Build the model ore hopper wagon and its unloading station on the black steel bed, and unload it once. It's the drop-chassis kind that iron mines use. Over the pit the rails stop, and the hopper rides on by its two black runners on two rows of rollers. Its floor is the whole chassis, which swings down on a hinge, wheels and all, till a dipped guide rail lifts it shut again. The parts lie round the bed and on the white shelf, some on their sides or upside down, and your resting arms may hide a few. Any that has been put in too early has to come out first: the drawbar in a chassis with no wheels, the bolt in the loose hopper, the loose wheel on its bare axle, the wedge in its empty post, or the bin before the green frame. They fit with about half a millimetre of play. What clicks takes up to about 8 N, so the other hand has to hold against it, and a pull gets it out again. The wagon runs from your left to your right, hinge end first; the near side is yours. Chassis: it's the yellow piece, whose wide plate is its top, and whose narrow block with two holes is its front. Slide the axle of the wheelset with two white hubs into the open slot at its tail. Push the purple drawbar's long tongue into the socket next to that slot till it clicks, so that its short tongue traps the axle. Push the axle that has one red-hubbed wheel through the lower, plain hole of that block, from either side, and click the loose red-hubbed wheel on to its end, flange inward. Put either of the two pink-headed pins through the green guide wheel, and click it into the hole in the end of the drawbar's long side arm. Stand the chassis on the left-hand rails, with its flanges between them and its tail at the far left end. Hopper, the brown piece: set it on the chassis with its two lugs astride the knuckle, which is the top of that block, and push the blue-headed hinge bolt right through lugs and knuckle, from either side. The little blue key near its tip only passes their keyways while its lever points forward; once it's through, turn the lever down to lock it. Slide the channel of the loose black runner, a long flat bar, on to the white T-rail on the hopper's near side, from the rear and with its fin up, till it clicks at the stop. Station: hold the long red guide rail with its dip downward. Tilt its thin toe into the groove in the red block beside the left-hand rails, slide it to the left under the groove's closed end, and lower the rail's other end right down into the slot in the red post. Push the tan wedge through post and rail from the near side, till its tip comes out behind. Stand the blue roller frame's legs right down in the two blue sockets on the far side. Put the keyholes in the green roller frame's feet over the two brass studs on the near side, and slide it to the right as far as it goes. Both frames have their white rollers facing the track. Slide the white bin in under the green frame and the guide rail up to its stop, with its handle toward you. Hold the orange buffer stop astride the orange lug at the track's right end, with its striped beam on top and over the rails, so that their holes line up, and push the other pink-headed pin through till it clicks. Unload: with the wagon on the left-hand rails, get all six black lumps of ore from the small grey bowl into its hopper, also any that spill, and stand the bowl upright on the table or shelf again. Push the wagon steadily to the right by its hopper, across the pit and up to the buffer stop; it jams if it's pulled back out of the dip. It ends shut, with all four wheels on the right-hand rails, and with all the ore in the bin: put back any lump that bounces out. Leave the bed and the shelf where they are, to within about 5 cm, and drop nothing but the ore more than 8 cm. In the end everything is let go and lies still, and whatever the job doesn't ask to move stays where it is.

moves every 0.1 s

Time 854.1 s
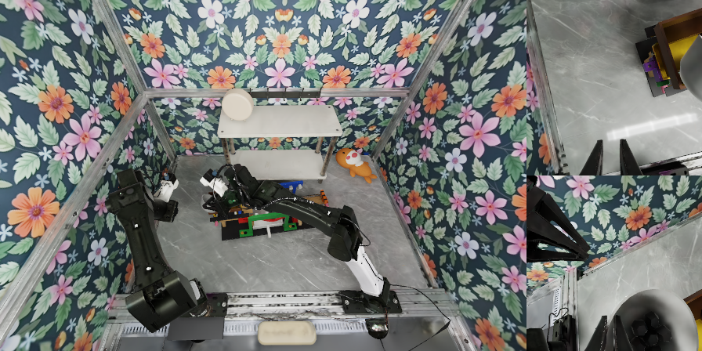C551 R454664347412547500522542588007 L431665343511590541598496481017

R491484504505501506494
R492485504505501506494
R495489503504501505494
R497493502502500503494
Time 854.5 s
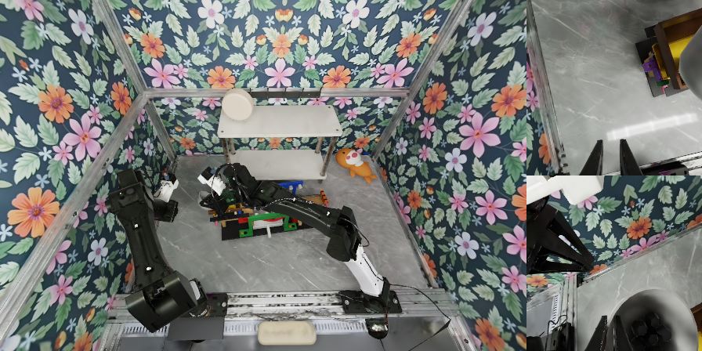C551 R452660348410543502521540589007 L431665343511590541598496481017

R499497502
hold
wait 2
R501494503494500505494
R501487505488499510494
